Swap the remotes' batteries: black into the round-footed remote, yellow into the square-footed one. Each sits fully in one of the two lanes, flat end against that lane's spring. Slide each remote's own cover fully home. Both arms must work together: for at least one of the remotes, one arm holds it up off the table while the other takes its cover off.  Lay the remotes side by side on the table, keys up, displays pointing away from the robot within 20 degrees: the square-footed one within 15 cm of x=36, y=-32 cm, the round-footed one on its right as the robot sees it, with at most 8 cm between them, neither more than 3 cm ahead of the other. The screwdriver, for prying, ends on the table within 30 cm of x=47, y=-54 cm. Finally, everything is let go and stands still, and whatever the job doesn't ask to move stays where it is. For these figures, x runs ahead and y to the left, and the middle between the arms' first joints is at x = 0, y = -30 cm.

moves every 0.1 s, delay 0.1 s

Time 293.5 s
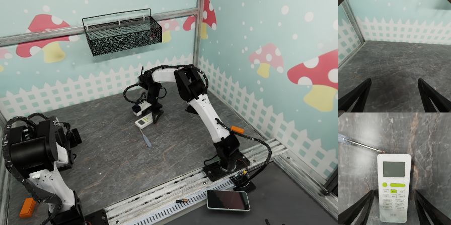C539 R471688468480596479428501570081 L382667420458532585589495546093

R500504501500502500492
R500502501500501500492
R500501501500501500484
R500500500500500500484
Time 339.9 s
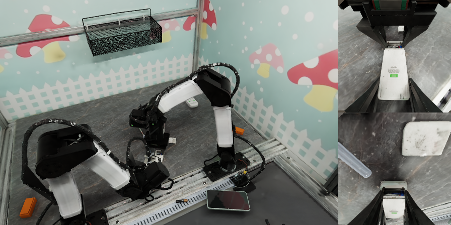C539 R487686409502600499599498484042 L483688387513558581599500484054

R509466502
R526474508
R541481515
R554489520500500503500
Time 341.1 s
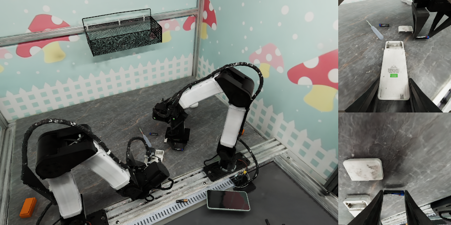C539 R510686416506600498599494484042 L483688387513558581599500484054

R495502503501499504500
R495501503501500504500
R495501502501500504500
R496501502501500503514 L500500500500500500521
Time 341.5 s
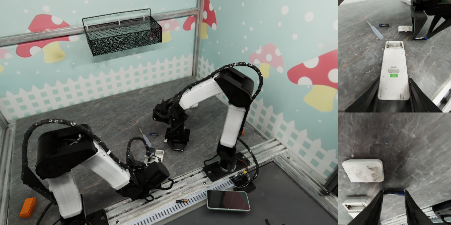C539 R510688416504600499599495485042 L483688387513558581599500484054

R497501502500500503511 L500500500500500500521
R497500502500500503507 L500499500500500500519
R496496502500500503500 L501497501
R496494502501500503500 L502498501
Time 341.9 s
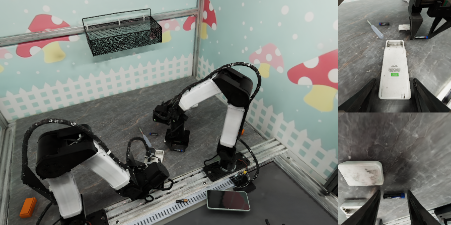C539 R509689417504600499599496485053 L482688387513558580599501484073

R497494501 L502498501
R496485501 L502489501
R496476501 L502480501
R496468501 L501471501
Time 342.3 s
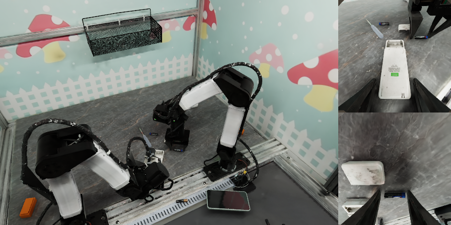C539 R509688417503600500599497485053 L482688386513559579599501483073

R497466501 L501462504502499497500
R504471515501498500500 L496455513500496485500
R511476529502495499500 L489453519497494476500
R518482551505491499505 L478454525492492466500
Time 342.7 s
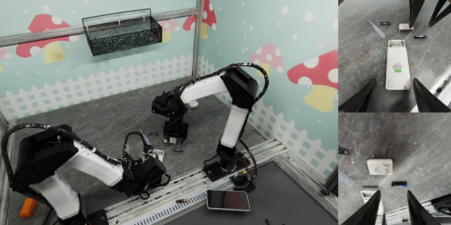C539 R507679420500600501599501484053 L479682386514564576599498483073

R519485564508486499505 L473460523489492462500
R519487573510483499507 L472463520487494459500
R517490577510480499500 L477463518486496457500
R515492579511478499506 L480462517487497456500
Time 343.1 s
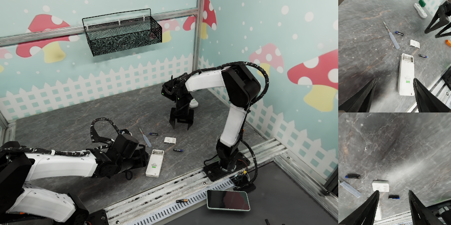C539 R513675437499600506599502488059 L467674392524567570595468497073

R513491581511477500500 L483461517487498455500
R512490581512477501506 L489460516490500459500
R511490583513478501500 L494455517495501463500
R510490583513478502506 L502453517501503471500
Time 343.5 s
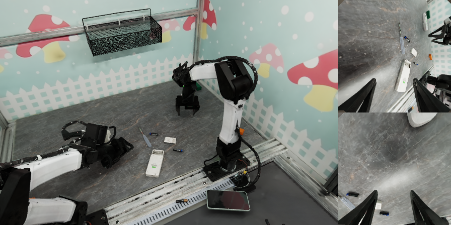C539 R522673465498599515600501504067 L454670397545567559572434522073

R509490583512479502500 L504457516504502479500
R508490584512479503506 L506463514507502487500
R507489583512479503500 L504467514509501492500
R505494574511481503505 L502469516511500495500
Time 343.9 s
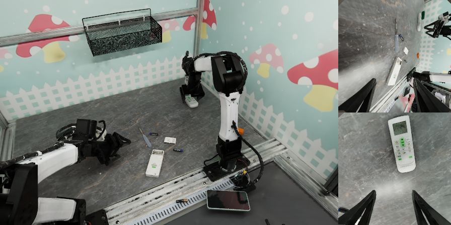C539 R528671491495597525598500519074 L454666397558562553558423526073

R503498565510482504500 L500470517511499497500
R497508543507486504500 L500471518512498498500
R493516526505490503500 L499471519512498498500
R490515513504493503500 L499474517511498499500
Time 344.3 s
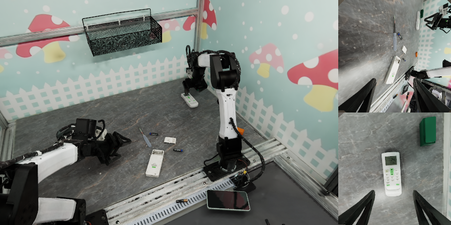C539 R533673509491595530595499532077 L455665397560560552556421526073

R489512509503495504500 L499479514510498499500
R490509506502497504500 L499486509507499500500
R490506506502498504500 L499493505504499500500
R491505505502498503500 L499497503
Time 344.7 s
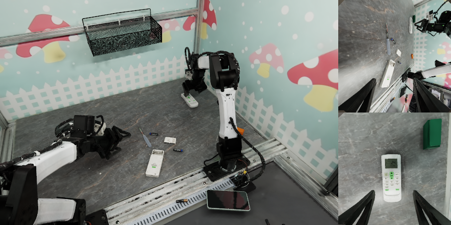C539 R532675510490594532594498535077 L455659400561555558554419520073

R492504504501498503500 L499499502
R492504504501498503500
R492504504501498503500
R493503504501499503500
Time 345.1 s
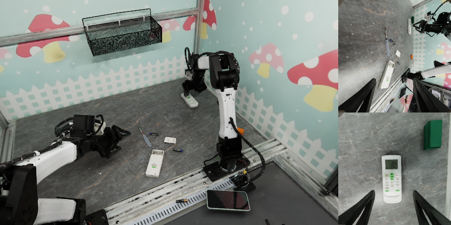C539 R532676511489594532593499536077 L455659401560554559554418519073

R494503502
R496501501
hold
hold
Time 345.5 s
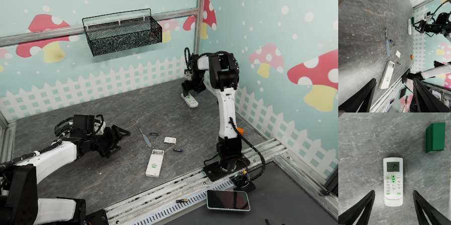C539 R530676512487593533593500536077 L455659401560554559555418519073

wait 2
R500510499500500499500
R499520499500499498500
R499524499
R499522501
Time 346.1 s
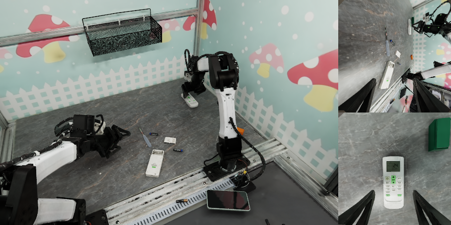C539 R531680511487594532593501536077 L455659401560554559555418519073

R499516503
R499512505503499499500
R499510505503499499500
R499509504
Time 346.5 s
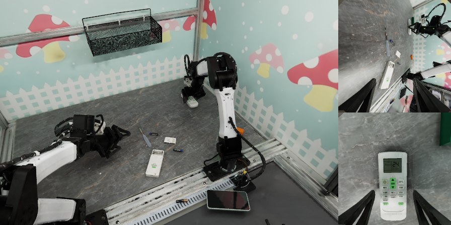C539 R531687511487594532593501536077 L455659401560554559555418519073

R499505503
R499501502
R499499502502499499492
R499499501501499499492
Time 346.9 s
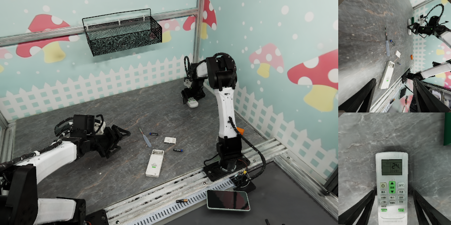C539 R531689511487594532593501536076 L455659401560554559555418519073

R500499501501499499484
R499499500501499499484
R500499500501499499484
R500499500500499499484
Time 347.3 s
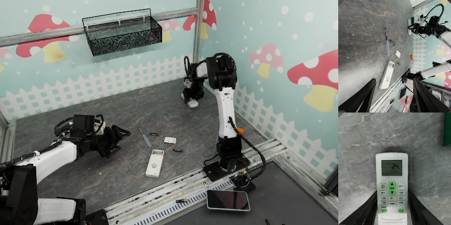C539 R530689511487593533593500537058 L455659401560554559555418519073

R500499500500500499484
R500499500500500499492
R501499500500500499492
R500499499500500499492
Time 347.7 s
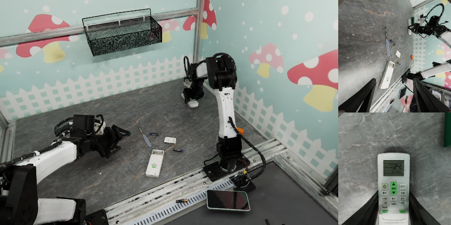C539 R530689511487593533593500537053 L455659401560554559555419519073

hold
hold
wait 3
R500489501 L485490503495498488506
R499480502 L470480506489496476506
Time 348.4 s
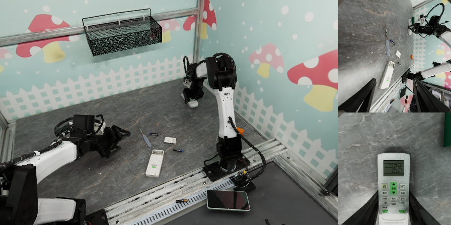C539 R530689511487593533593499537053 L454659401560554559554418520075

R499471503 L460471508485495466510
R499463507 L465467504484499460507
R500461509 L476468499484502459509
R500462508 L481469498484503459506
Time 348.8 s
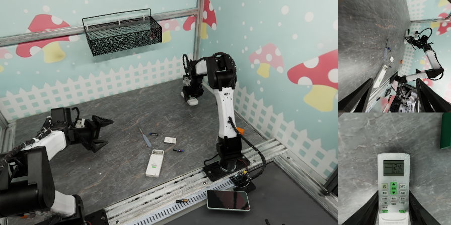C539 R530684511488594531593500538053 L438651408566544561526410536087

R501470506 L497477501487504466505
R501477504503500501490 L509485505490504473500
R489478492509492504490 L523495510494504482500
R477475481516483506490 L530500515497504488500
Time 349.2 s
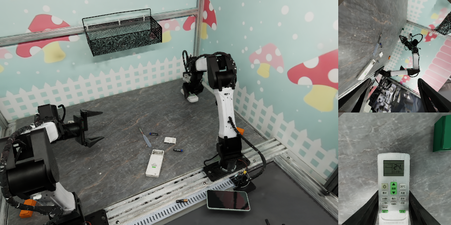C539 R529681511488595530592500538053 L433645411576530558499412547092

R465471471522475509490 L529506515498503492500
R455465474528470512490 L522508515498501495500
R451462482532468515490 L513507512
R451462484532468516490 L509507508
